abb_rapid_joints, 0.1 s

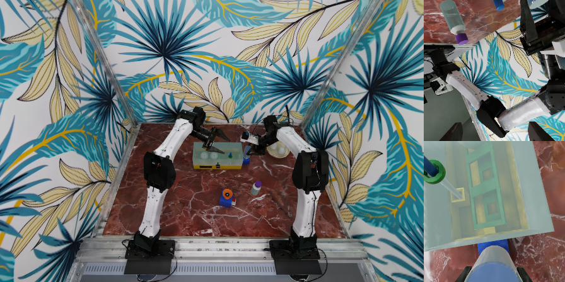R joints 8 123 105 -59 -32 -69, 448 -153 108, 9 56 -82, 98 -18 -1, 40. L joints -21 131 133 -82 68 -75, 374 -11 246, -28 -89 -37, 82 -42 38, 59. Camera -106 55 889, 62 -1 -78, 0 -100 1
T_ROB_R: MoveAbsJ [7.8,122.7,105.2,-59.4,-32.4,-68.6], vmax, fine, tool0;
T_ROB_R: g_MoveTo 40.0;
T_ROB_L: MoveAbsJ [-21.1,131.4,132.9,-82.3,68.2,-75.1], vmax, fine, tool0;
T_ROB_L: g_MoveTo 59.3;

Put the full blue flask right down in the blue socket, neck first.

T_ROB_R: MoveAbsJ [8.0,123.8,103.4,-57.2,-32.1,-68.9], vmax, fine, tool0;
T_ROB_R: g_MoveTo 29.6;
T_ROB_L: g_MoveTo 60.0;
